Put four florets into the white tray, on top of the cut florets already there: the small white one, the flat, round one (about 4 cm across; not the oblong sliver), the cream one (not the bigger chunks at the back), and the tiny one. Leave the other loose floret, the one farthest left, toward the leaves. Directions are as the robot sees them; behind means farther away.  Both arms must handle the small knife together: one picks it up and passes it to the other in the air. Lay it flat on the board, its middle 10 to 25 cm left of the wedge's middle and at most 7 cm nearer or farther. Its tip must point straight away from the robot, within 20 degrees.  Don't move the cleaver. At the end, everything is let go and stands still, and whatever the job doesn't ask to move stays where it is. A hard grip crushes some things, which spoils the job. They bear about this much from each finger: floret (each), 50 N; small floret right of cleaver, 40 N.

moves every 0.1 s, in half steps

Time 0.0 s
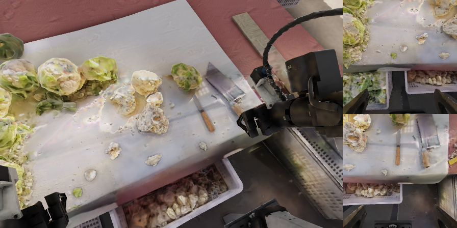C563 R555618307482590539591501540093 L431615254482587545592499539093

L504522520497510501500
L508544539494520499500
L511564556491530500500
L508554548491524500500
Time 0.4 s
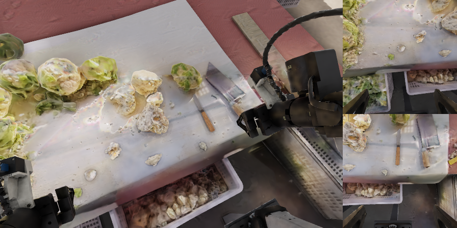C563 R555618307482590539591501540093 L433622258486589543595500531093

L507554552493526501500
L509552555495528502500
L512564563493534501500
L509554551494528499500
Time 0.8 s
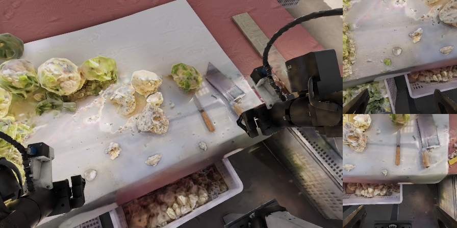C563 R555618307482590539591501540093 L434629265490591541598502520093

L511554552496528500495
L513554552496530500495
L519564562494536499500
L515556549494528499500
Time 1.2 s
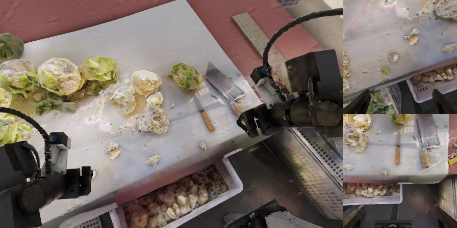C563 R555618307482590539591501540093 L435639274496592538600503504089

L515558549492528498500
L516558550494530499500
L518566560492536498500
L516552550495530497500
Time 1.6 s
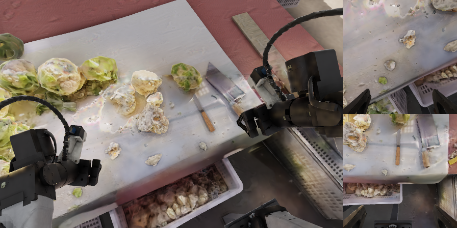C563 R555618307482590539591501540093 L437649282501594533599503490089

L515548552495530497500
L515542558496530498500
L518548566496534498500
L518546551496528498500
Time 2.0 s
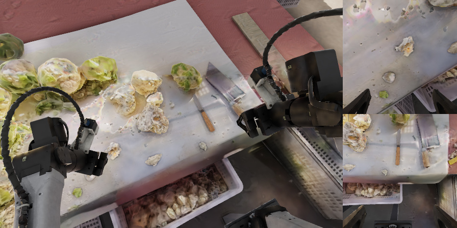C563 R555618307482590539591501540093 L438656289504595530598503478089

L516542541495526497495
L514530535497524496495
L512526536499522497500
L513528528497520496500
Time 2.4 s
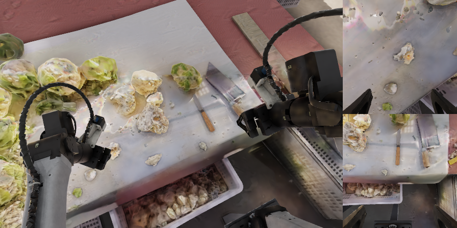C563 R555618307482590539591501540093 L439663295507596526594502467085

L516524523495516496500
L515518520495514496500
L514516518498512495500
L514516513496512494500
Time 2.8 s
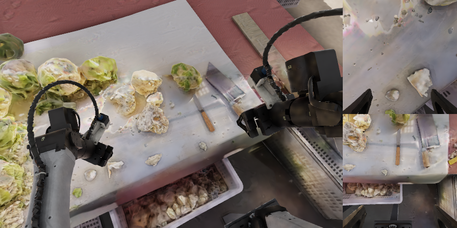C563 R555618307482590539591501540093 L440666298508596525592503462085

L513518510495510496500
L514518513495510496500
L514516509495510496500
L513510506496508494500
